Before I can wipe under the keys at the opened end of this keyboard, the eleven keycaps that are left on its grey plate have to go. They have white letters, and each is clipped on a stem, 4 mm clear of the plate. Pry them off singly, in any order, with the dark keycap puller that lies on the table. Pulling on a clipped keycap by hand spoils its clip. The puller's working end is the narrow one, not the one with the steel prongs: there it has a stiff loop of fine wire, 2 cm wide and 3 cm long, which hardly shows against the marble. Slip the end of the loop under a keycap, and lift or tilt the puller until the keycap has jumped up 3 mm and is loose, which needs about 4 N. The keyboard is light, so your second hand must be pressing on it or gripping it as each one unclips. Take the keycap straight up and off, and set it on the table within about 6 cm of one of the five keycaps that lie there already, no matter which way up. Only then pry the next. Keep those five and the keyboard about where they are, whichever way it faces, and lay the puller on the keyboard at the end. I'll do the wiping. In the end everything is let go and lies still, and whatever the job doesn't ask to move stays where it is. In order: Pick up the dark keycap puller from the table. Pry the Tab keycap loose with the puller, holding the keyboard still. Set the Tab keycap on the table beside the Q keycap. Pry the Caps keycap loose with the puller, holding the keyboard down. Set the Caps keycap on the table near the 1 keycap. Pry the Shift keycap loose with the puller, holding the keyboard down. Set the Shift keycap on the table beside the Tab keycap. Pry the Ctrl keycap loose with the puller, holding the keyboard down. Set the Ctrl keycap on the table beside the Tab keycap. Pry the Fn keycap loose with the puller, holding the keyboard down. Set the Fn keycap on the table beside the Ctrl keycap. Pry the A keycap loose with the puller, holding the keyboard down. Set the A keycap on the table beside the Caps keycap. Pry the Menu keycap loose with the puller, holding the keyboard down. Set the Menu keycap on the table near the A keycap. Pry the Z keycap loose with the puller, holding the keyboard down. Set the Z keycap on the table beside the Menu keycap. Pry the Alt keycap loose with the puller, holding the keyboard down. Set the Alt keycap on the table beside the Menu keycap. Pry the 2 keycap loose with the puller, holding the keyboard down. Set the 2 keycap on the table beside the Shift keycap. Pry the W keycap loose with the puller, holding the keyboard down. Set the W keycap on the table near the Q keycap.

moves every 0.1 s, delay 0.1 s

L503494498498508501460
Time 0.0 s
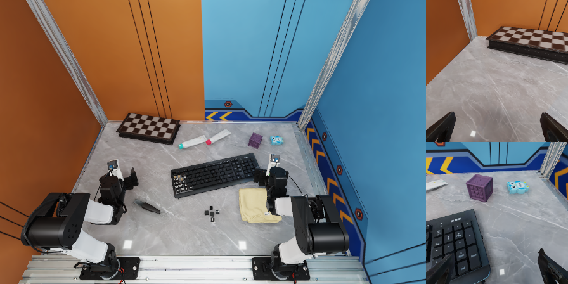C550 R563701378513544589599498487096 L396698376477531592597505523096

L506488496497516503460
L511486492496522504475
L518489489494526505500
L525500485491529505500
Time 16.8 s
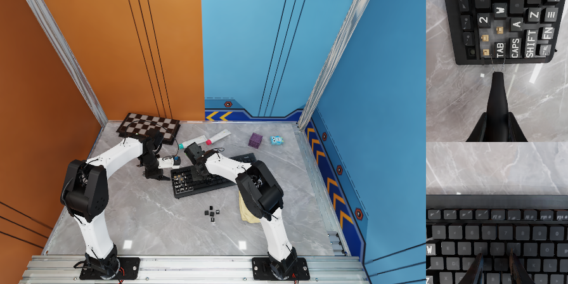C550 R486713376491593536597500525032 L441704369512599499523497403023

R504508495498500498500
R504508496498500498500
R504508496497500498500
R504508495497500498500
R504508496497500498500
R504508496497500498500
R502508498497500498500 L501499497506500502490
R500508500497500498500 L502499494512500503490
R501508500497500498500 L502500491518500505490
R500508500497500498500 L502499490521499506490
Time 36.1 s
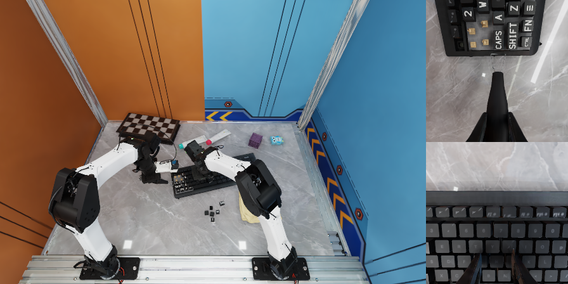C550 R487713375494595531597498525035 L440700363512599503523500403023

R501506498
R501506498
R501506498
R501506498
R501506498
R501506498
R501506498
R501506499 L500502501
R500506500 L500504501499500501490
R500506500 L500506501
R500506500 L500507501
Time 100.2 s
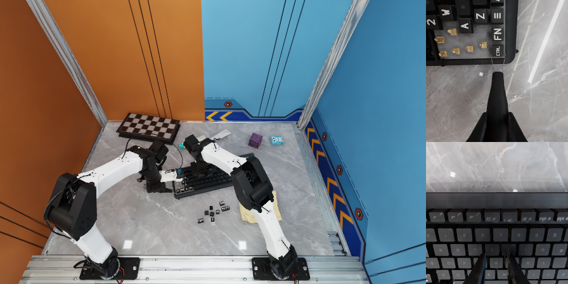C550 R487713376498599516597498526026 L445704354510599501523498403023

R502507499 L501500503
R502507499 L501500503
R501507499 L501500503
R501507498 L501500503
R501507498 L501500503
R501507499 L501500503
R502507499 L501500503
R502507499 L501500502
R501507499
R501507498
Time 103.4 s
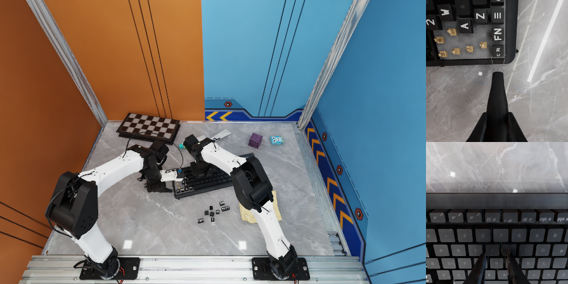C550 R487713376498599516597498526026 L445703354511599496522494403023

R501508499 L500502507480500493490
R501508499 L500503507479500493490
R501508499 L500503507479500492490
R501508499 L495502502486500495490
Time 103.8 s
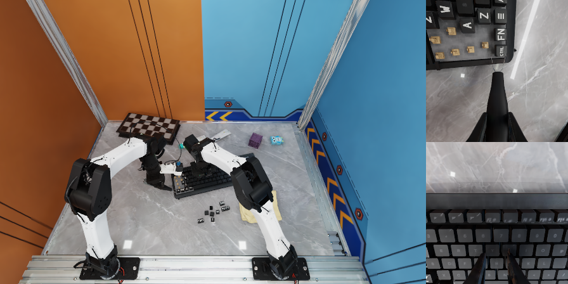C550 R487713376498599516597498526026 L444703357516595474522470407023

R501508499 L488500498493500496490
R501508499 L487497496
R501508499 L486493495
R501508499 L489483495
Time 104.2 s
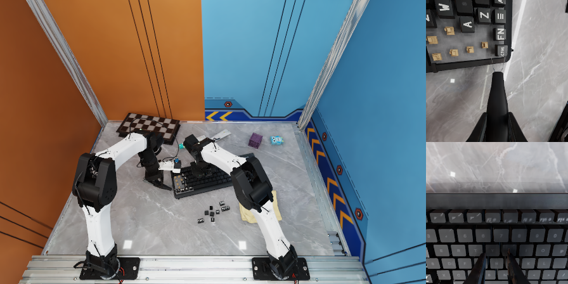C550 R487713376498599516597498526026 L443704358521593469520465409023

R501508499 L493473494
R500493501502500502500 L487467485502500504490
R498478503505500504500 L479465473504500505490
R497464505508500506500 L473464463505500505490
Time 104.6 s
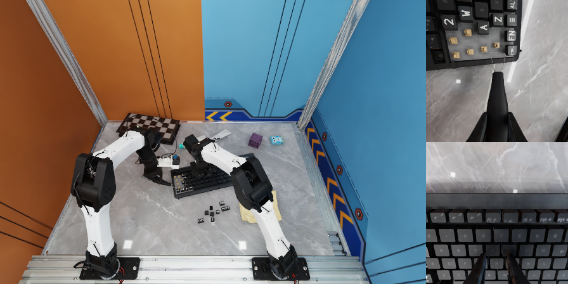C550 R487713376498599516597498526026 L442701361521595476521471406023

R497461505509500506500 L474468465504499505490
R489457497507500505500 L470477463506499506490
R482454490506500504500 L465487458507500507490
R476452485504501503500 L460491450509500508490
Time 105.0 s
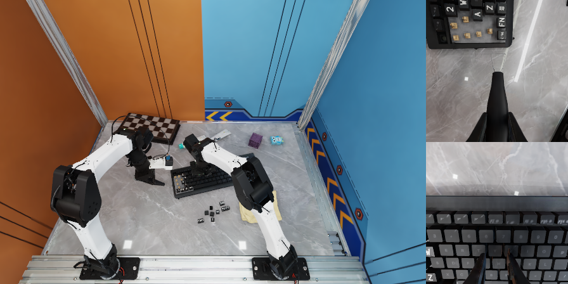C550 R486711376496598518597500526026 L435694354519597486523482404023

R479455487504501502500 L469489463507501506490
R478464482503502501500 L472491468508501506490
R479477476500503499500 L472496468508501506490
R479483474499504497500 L469501460506500506490
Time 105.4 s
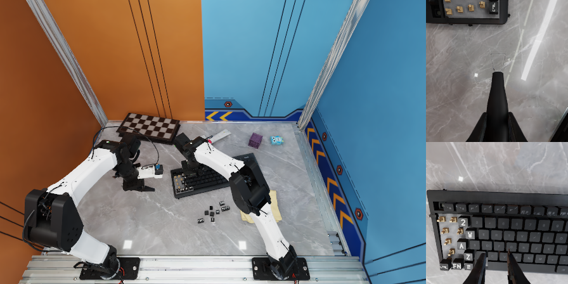C550 R476704372493598519596502528026 L427693347516599499525495403023

R473489472499503497500 L476496468504501505490
R476493473499504497500 L486495478501502504490
R482493477499504497500 L492499483498502503490
R488491483500505497500 L493502482495501503490
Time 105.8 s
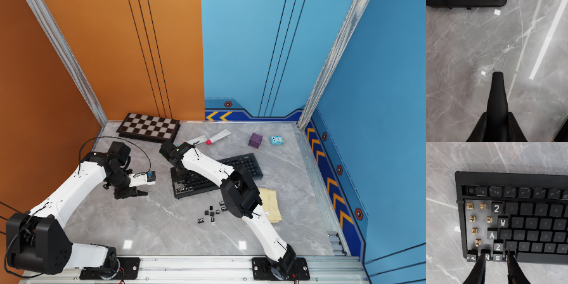C550 R465707363495599516596500529026 L423691344514599507525504403023

R493491489501505498500 L493502480495501503490
R496491492502504498500 L493501480495501503490
R498492494502504498500 L494500481495501502490
R498492495502503498500 L496498485496500502490
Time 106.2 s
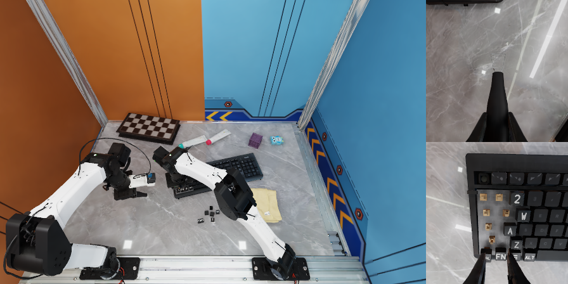C550 R462710360497599514596499527026 L422692342513599506524503403023

R498490496502503499500 L497499489496500501490
R498489496503502499500 L499501493497500501490
R497490496502502499500 L500501496
R497493495
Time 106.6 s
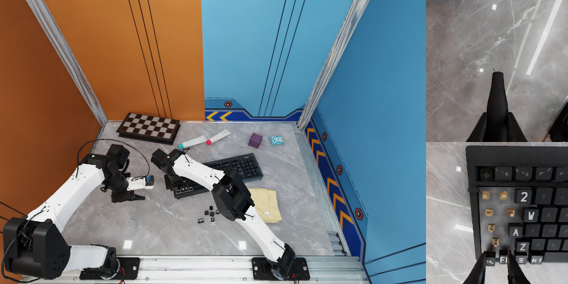C550 R461711359498599514596498527026 L421691339511599503524500403023

R497493495
R500493495
R501490497
R501490497
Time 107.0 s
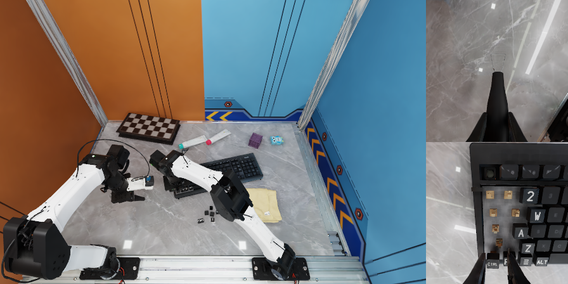C550 R460712359498599514596498526026 L421691339511599503524500403023

R501489497
R501490497
R501490497
R501490497
R501490498
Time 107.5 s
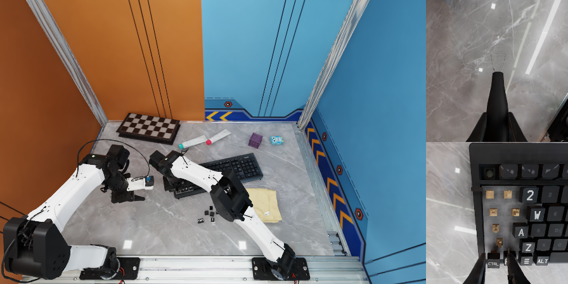C550 R460712358499599515597497525026 L421691339511599503524500403023

R500490499
R500491500
R500491501
R499491502
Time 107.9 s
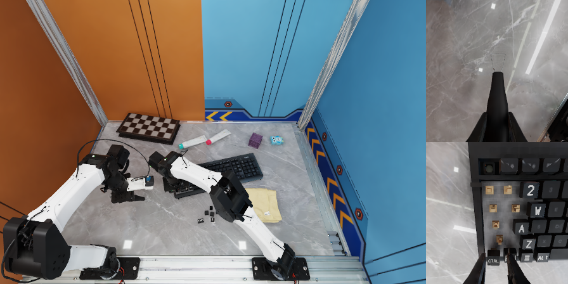C550 R461712357500599514597496525026 L421691339511599503524500403023

R498491503
R498491503
R498492503
R498495502
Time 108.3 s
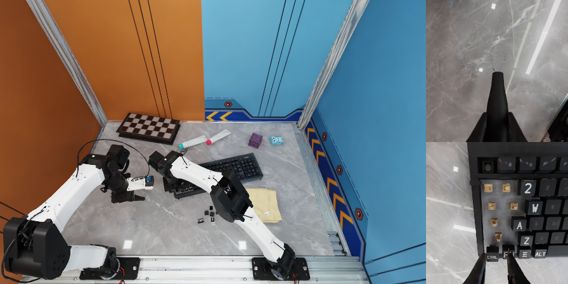C550 R461710357500599515597496525026 L421691339511599503524500403023

R499498502
hold
R500502502
R500502501
R499502501
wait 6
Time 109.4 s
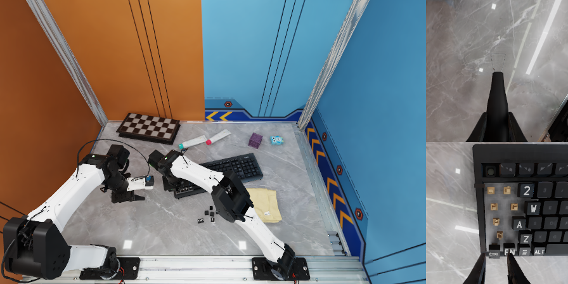C550 R460709358499599516597497525026 L421691339511599503524500403023

R499501499
R497501499501499501500
R498503499
R499506499500499500500
R501508497
R502509496498500498500
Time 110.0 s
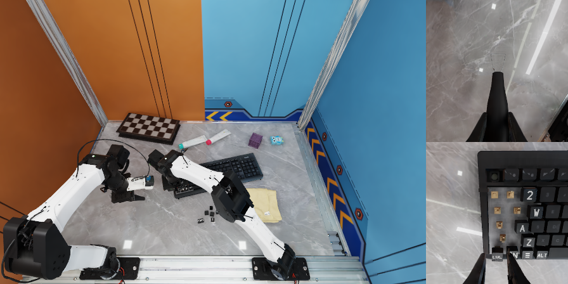C550 R459709358497598517597499525026 L421691339511599503524500403023

R503511496498500497500
R503513496498500497500
R503513496498499497500
R503513496498499497500
R503513496498499497500
R503513496498500497500
R503513496498500497500
R503512496498500497500
R503512496498500497500
R503512496498500497500
R503509496498500497500
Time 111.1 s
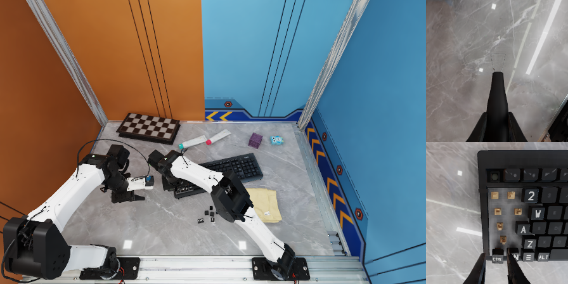C550 R459711358498599516597498525026 L421691339511599503524500403023

R501505497
hold
R501501498
hold
R500499499500500500495
R499497500500500501495
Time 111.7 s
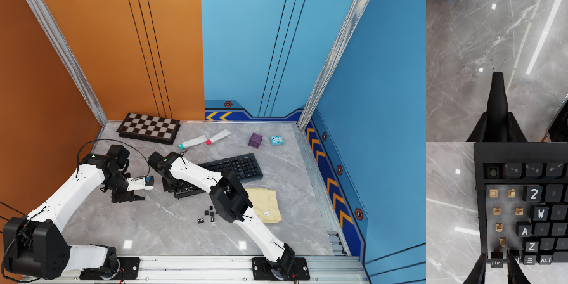C550 R460712358499599516597497525024 L421691339511599503524500403023

R499497500500500501494
R499496499500500501494
R498493499500500502494
R498490500500500503494
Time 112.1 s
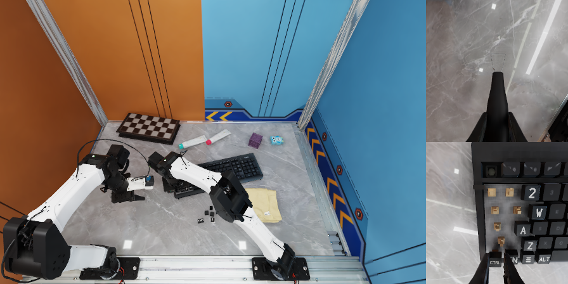C550 R460712358500599516597496526016 L421691339511599503524500403023

R498484501501500503494
R498477502502500505495
R498470502503500506495
R497464502504500507495
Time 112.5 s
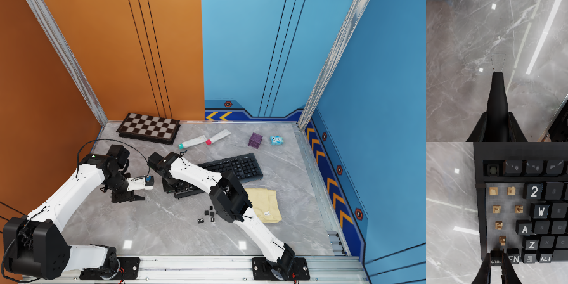C550 R460712357500599516597496526014 L421691339511599503524500403023

R498464502504500507507
R498465502503500507500
R498468502503500506500
R498472502503500506500
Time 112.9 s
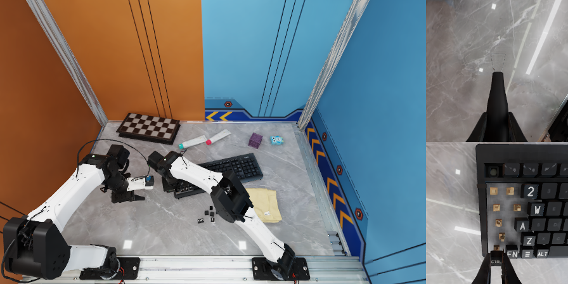C550 R460710357499599516597497526014 L421691339511599503524500403023

R498472503503500506500
R497472503503500506500
R497474503503500505500
R499481503502500504500
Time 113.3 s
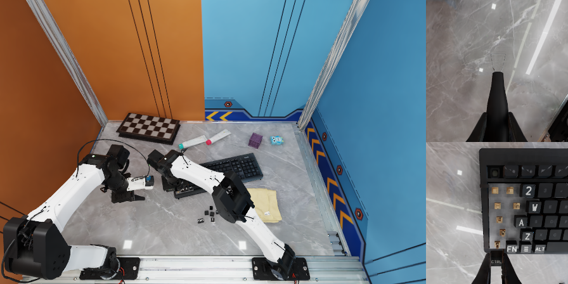C550 R459705357496598518597500526014 L421691339511599503524500403023

R500491502
R500498502
R500502501
R500502501
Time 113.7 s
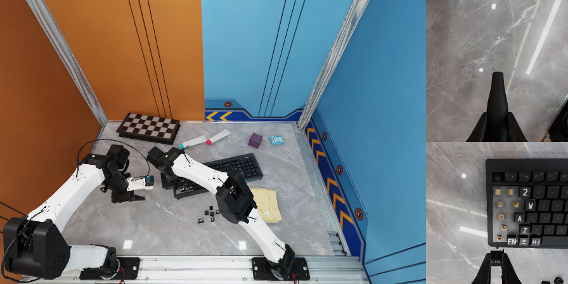C550 R459702357494598519597501526014 L421691339511599503524500403023

R500502501
R499502500
R499502500
R499502500
R500502501
R500502501
R500502501
R514499496
R527497491500500499500
R532495489
R534489493501500501500
R533489496502500503500
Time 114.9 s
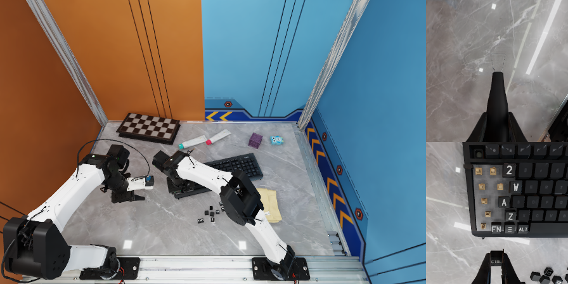C550 R468703353497599516597498526014 L421691339511599503524500403023

R539496493
R541501491501500501500
R539504490
R538505491501499501500
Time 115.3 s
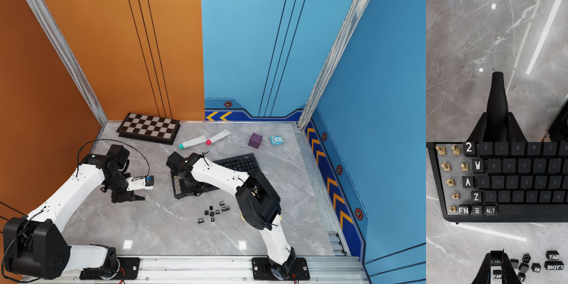C550 R482703349499599515597498525014 L421691339511599503524500403023

R537508491
R536511492501499501500
R533512492
R524510495
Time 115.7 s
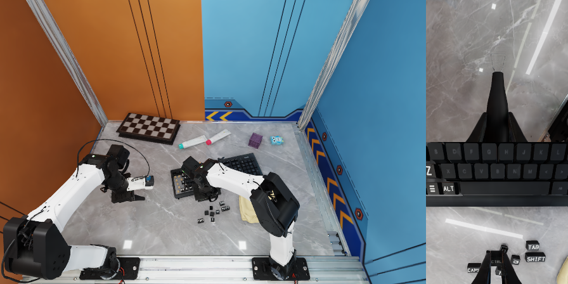C550 R495707344500599514597497525014 L421691339511599503524500403023

R516512497
R510513499
R509514499
R508513500
